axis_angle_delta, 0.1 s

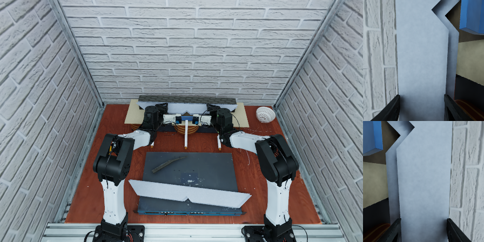R 552 -86 159, 92 28 -26, 28 -2 96, 59. L 557 139 159, 91 -33 -27, -28 0 -96, 59. Camera -118 64 890, 63 -1 -78, 0 -100 1

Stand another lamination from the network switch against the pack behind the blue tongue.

right position: 0.2 -0.4 -1.1; rotation: -0.34 -0.89 -0.31 1.5; gripper: 4.2
left position: 0.3 0.1 -1.3; rotation: 0.24 -0.93 -0.26 2.2; gripper: 4.2
